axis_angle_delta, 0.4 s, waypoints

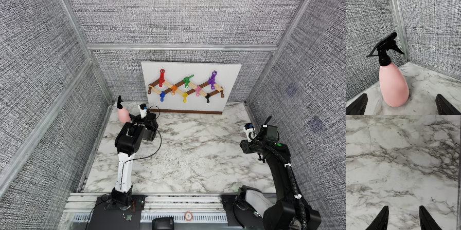R 257 -348 160, 53 2 -85, 12 -99 6, 42. L 518 312 134, 67 74 0, 72 -66 -21, 92. Camera -124 59 886, 64 0 -77, 0 -100 0

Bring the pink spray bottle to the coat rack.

right position: -0.8 1.0 -0.8; rotation: 0.56 0.61 0.56 4.8; gripper: 4.2
left position: 0.3 3.1 -3.6; rotation: -0.42 -0.48 0.77 11.0
